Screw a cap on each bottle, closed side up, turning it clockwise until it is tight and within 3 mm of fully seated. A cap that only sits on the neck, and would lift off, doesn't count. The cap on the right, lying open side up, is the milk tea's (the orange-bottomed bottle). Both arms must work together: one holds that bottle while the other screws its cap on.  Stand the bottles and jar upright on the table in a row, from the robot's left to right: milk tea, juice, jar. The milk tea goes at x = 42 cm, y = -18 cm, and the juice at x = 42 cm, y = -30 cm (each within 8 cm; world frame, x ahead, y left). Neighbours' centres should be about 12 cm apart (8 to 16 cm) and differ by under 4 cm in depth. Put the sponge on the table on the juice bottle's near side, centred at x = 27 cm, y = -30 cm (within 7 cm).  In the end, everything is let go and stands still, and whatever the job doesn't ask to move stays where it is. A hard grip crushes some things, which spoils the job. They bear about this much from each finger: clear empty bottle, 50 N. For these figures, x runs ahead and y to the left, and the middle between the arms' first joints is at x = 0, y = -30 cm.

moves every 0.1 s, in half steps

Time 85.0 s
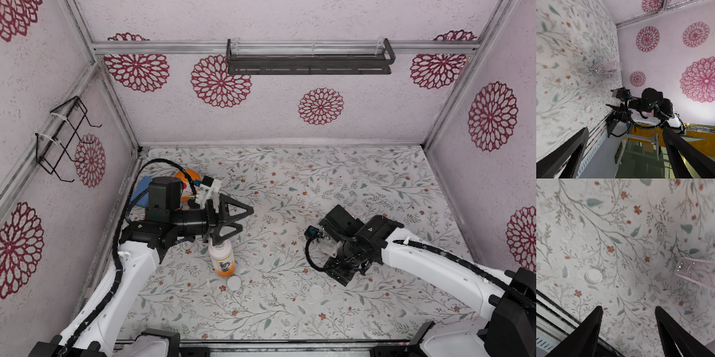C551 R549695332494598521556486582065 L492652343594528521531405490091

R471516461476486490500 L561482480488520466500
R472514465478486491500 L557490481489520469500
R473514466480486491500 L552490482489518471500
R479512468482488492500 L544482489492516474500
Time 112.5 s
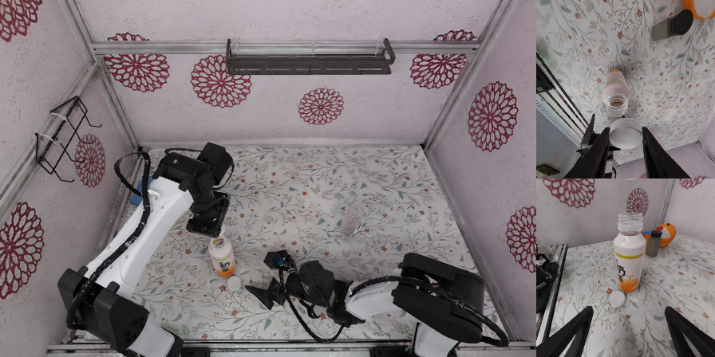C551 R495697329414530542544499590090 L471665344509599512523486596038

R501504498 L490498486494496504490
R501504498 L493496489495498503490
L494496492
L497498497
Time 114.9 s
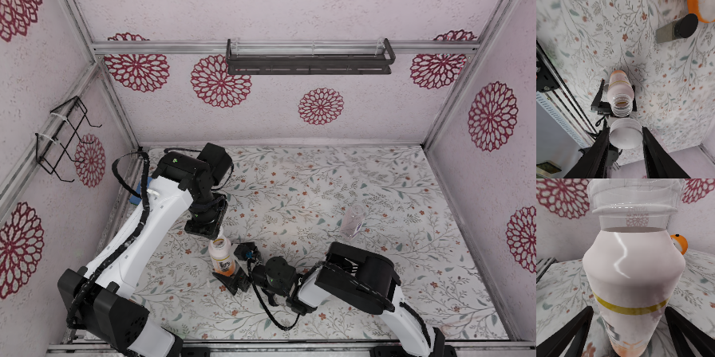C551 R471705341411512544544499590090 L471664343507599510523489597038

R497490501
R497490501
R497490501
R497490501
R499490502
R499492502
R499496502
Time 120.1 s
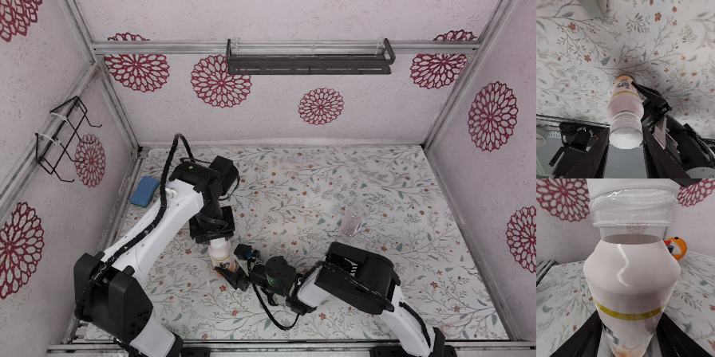C551 R471704341411510544544499590060 L471677342501600500599499512038

L498530499496666507490
L498530499496666507490
L498528499496668507490
L497528501496670507490
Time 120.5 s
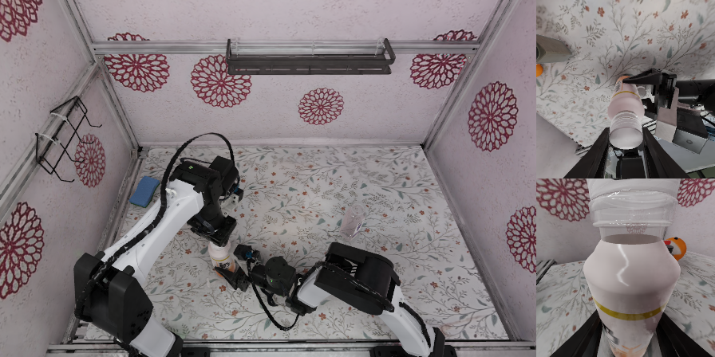C551 R471704341411510545545499589060 L471677342500600502582501443038

L497528501496672505490
R497500495 L500500500500500500490
R495500490500490500490 L500500500500500500490
R494500487500490500490 L498500499500490500490
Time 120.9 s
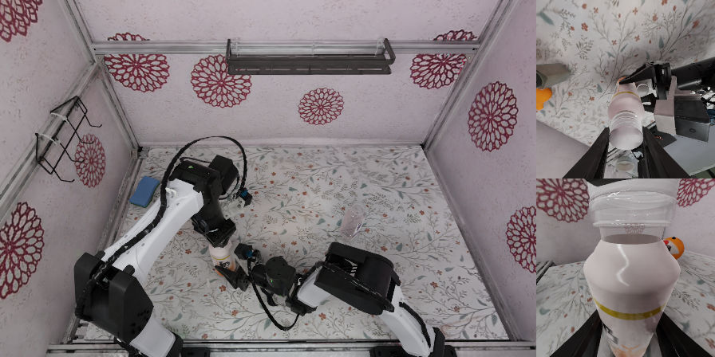C551 R471704342411510545545499589060 L472677342501600502569501428039

R498500493 L501502504
R497500495 L501502504
L501502504
L501500504502500501515
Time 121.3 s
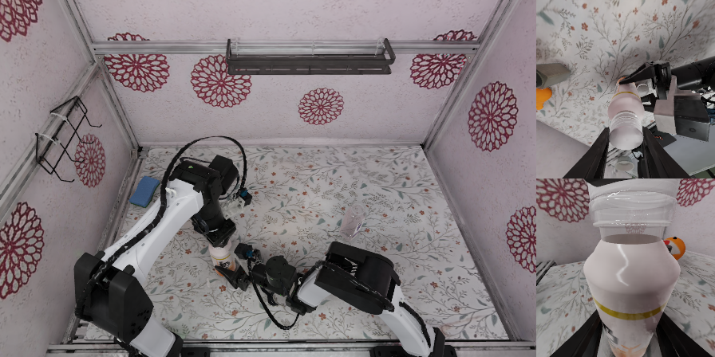C551 R471704342411510544545499589060 L472677342501600502569501428040

L501500504502500501515
L501490504504500499512
R503500505 L501478504506500500500
R503500505 L494462506511500497500
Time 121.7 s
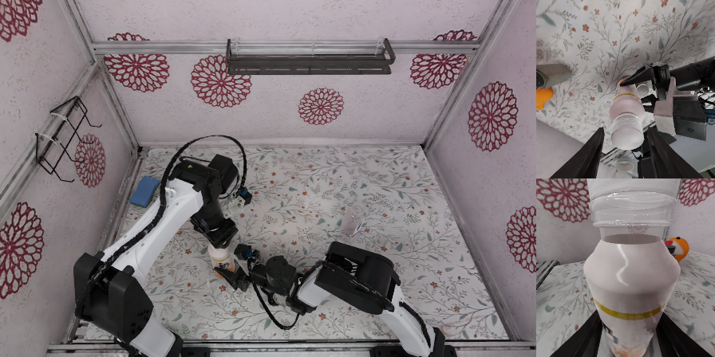C551 R470704341410510543543500590060 L472675342501600503569501428053

R503500505 L490450505516498495500
R503500505 L475442504522494492500
R503500505 L463436504527490488500
R505490510 L446442509533486484500
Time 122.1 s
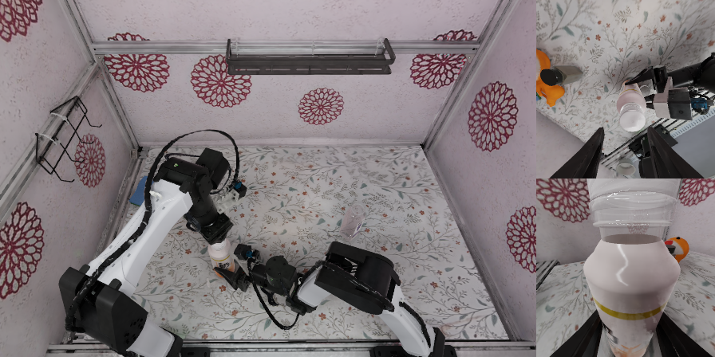C551 R470704341410510543543500590060 L469668343505599512571505430053

R506482513 L439452511535482482500
R511472529500508500490 L436470515536482480500
R515462545500512500490 L441480520537482477500
R523456571502516501490 L447482527537484477500
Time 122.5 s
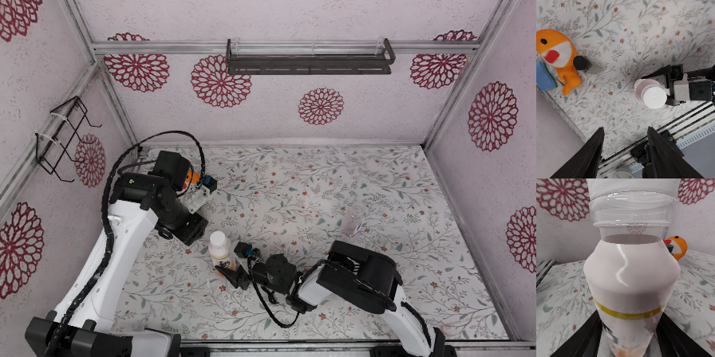C551 R471703343411512544544500590060 L456664343509596528580509441053

R529450590503522503490 L454478529540488475500
R525452582503518503490 L471478530534494480500
R526462580503518503490 L473480529534494482500
R525468582501518503490 L473480529534494482500
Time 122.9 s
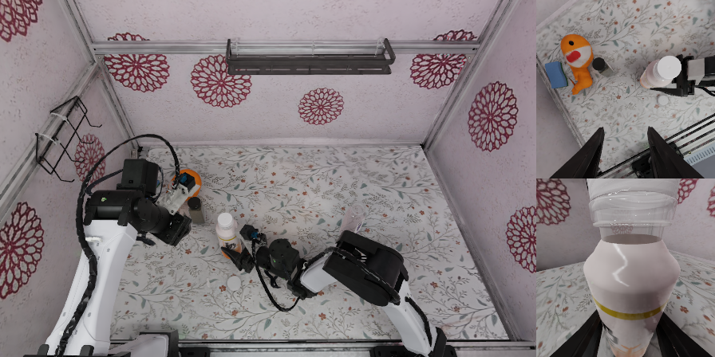C551 R475700355415512552552500585060 L449662345514590541586509449053

R527470591503520503490 L468480527534492482500
R531480597501522503490 L464474526536492480500
R531494597502522501490 L465472528538492481500
R532510589499522497490 L468474527535494482500
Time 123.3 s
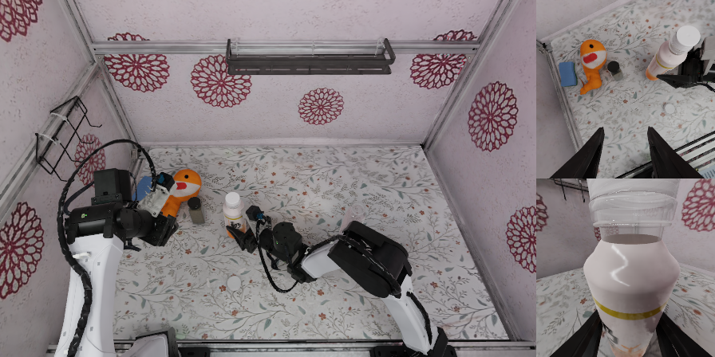C551 R479695369420507560560500580060 L441661346517583552591508459053

R528528579497520495490 L472474527535496484500
R527538566496518494490 L477472526532498485500
R522536556497514495490 L479474525531498489500
R520530547499512497490 L484474522528500491500
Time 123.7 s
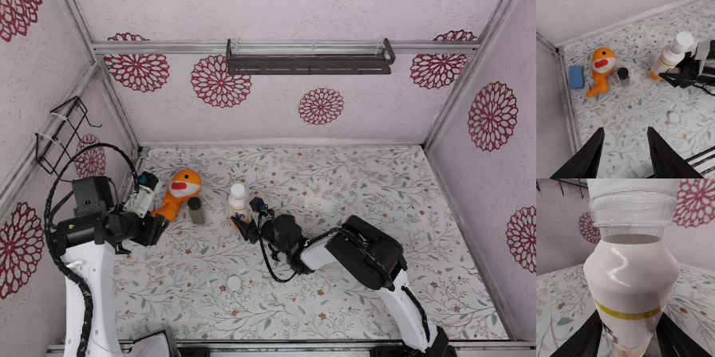C551 R481699378424509565565500576060 L436660348519577561593506464053

R517522537499510497490 L492478518523502493500
R515518530501510498490 L494478517521502494500
R512518527501510498490 L494480517520500496500
R512520527500510500490 L491482514520500496500
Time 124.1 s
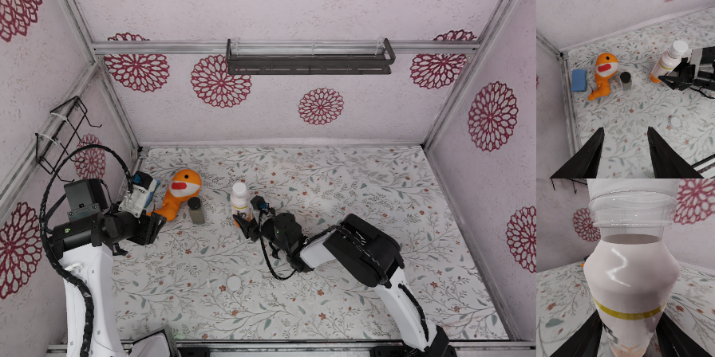C551 R482701380425510566566499575060 L434659349520573565594505465053

R514522528500510500490 L489482513520498496500
R516520528500510500490 L487482513520498496500
R516514528502510501490 L489482513518500496500
R513506525501508503490 L494482513518500497500
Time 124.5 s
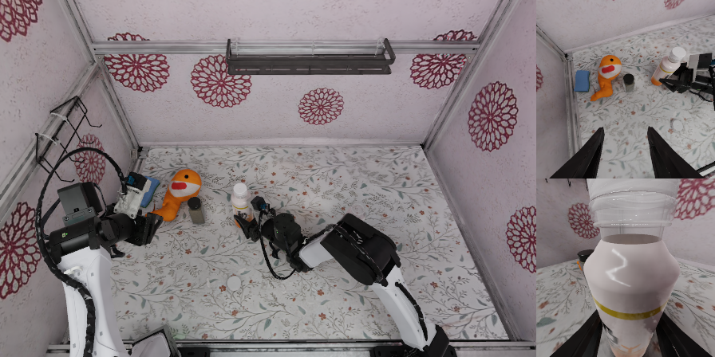C551 R483704382426511567567499574060 L432659349520571568595504468053

R512506521502508501490 L498482512515502499500
R513506519502508501490 L500486513513504498500
R511506516502506501490 L501486511513502498500
R511506516502506501490 L501486511513502500500
